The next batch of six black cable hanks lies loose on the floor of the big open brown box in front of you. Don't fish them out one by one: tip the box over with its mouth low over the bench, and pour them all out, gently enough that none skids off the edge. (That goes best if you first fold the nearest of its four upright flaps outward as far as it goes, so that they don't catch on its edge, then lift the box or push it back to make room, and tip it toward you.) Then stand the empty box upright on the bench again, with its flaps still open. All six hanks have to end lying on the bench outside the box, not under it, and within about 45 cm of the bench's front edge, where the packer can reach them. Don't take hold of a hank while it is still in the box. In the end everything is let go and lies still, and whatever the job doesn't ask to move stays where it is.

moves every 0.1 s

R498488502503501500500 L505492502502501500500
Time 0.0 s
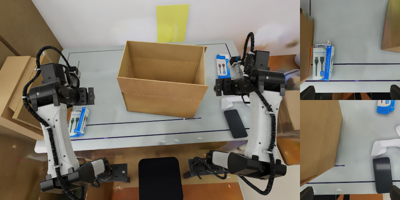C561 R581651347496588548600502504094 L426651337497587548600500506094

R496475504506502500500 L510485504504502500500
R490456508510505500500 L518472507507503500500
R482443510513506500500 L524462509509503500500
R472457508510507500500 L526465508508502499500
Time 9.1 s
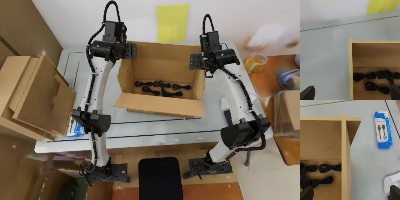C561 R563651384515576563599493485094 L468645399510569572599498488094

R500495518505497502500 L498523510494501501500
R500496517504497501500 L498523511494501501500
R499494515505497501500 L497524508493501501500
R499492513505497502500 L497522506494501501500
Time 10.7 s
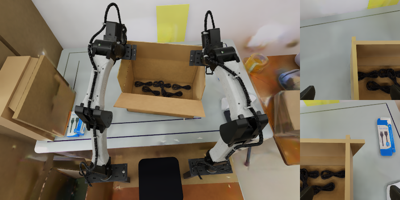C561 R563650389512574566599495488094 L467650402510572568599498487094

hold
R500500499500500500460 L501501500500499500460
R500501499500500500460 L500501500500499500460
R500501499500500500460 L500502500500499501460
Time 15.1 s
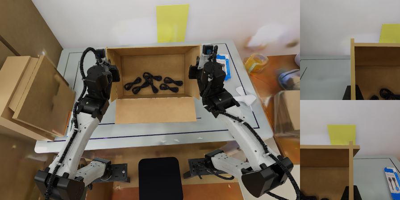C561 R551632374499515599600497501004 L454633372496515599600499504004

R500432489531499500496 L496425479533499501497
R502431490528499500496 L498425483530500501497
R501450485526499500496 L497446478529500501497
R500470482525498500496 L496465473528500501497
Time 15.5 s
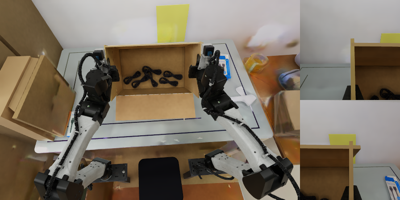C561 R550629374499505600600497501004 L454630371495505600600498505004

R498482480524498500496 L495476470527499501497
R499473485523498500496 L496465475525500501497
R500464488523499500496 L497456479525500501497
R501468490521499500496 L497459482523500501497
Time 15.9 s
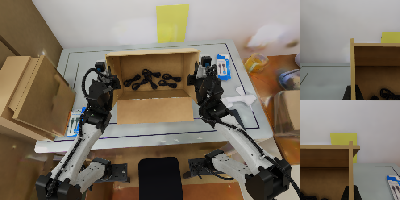C561 R550636371498500600600497502004 L453637367495500600600498505004

R501472490519499500496 L497464482521500501497
R501474491517499500496 L498467484520500501497
R501476492515499500496 L498468485518500501497
R501478493514499499496 L498470486516500502497
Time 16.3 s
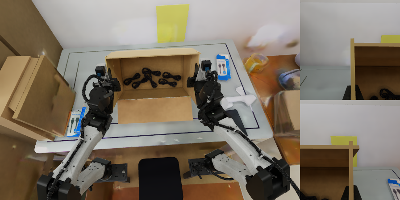C561 R550637370497495600600498502004 L453639366495495600600498505004

R501480494513499500496 L499471487515500502497
R500482495512500499496 L499474487514500502497
R500484495511500499496 L498476488513500502497
R500485495510499499496 L498477488513500501497
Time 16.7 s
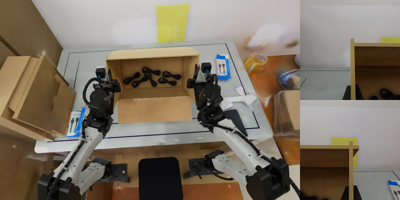C561 R550638369497492600600498503004 L453640366495492600600498505004

R500484496510500499496 L499476488512500502497
R500484496509500499496 L499475489511500502497
R500483497508499499496 L499475489511500502497
R501483497508500499496 L499475490510500502497
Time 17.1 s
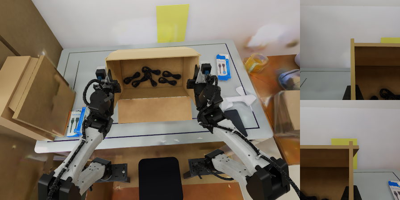C561 R550638369497491600600498503004 L453640365495491599600498505004

R500483497508500499496 L499475490510500502497
R499483497508499499496 L499475490510500502497
R500483497508500499496 L499475490510500502497
R501483497508500499496 L498475491510500502497
R500482497507500500496 L499475493509500502497
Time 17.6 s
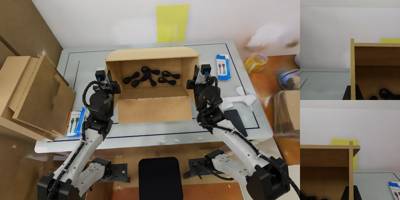C561 R550639369497490599600498503004 L453639364494490599600498505004

R501482498507500499496 L499477495509500501497
R501483498506500499496 L500479496508500501497
R501486499505500499496 L500482497507500501497
R501490499503500499496 L500487498505500501497
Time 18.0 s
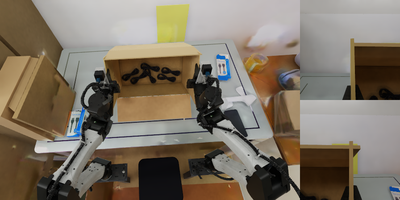C561 R550635368497485599600498503004 L453636363494484599600498505004

R500494500 L500490499503500501497
R500498500 L500494500
L500496500
L500496500
L500496500
L500496500
L501496500
L501496500
L501496500
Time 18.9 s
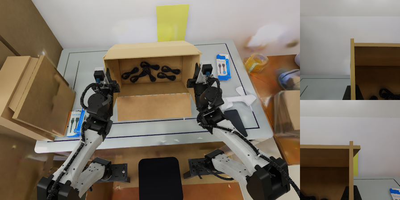C561 R550634368497483599600498503004 L453635363494483598600499505004

L500497500
L501498500
R500502501
R500503501
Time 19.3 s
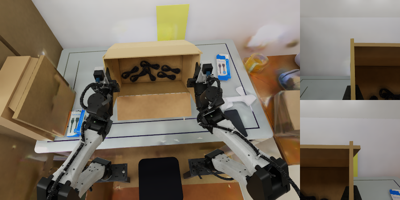C561 R550633368497483598600498503004 L453634363494482598600499505004

R500503501
R500504501
R500504501
R500507501 L500504500
R500510501 L500507500
R500515501 L501512500
R500519501 L501516500
R500523501 L501521500
R500528501 L500525500
R500531501 L501527500
R500531501 L501527501
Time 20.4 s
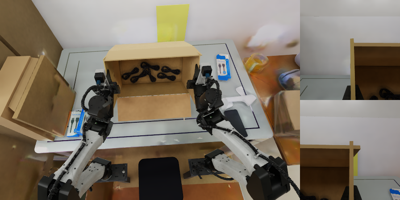C561 R550636368496483598600497503004 L453637362494482598600499505004

R500531502 L501527501
R500532502 L501528502
R500528502 L501525502499500500517
R501524502 L502521501499500500517
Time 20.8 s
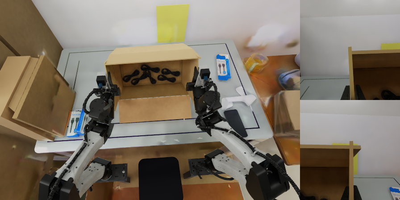C561 R550640368497483599600495503004 L453637361495476597600503506013

R501520501 L499528492493500497540
R499517500499499503496 L497556486478500493536
R498517500499499504496 L497573483466501491522
R498518500499499504496 L499586496462501491505
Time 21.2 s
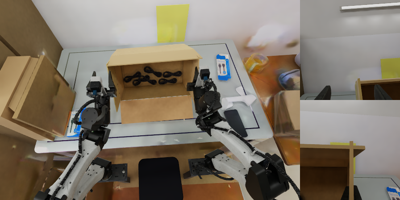C561 R551641368498483598600494501004 L452625351496465594600506506054

R497516500499499504496 L500596512461500492500
R496514501498498504496 L501595521463499491500
R497512501497498504496 L501588520467499490500
R498511502496499504496 L500581518470498489500
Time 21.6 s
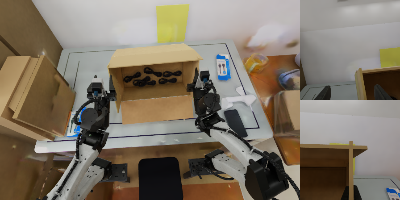C561 R551642368498481598600494501004 L452630351498474596600509505054

R498511502496499503496 L500577517472498489500
R498511502496499503496 L498575505467497489500
R498510502496499503496 L497567501470498489500
R499510502496499503496 L497553496468498490500
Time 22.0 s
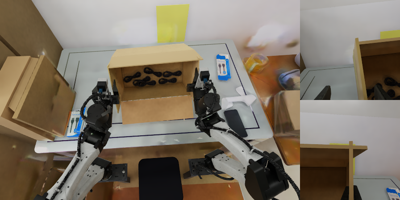C561 R551642368498481598600494501004 L453642353496491600600508505054

R499510502496499503496 L496533491469497489500
R498510502496499503496 L496520489467497489500
R498510502496499503496 L496517487465496488500
R499510502497499502496 L496527488461496490500
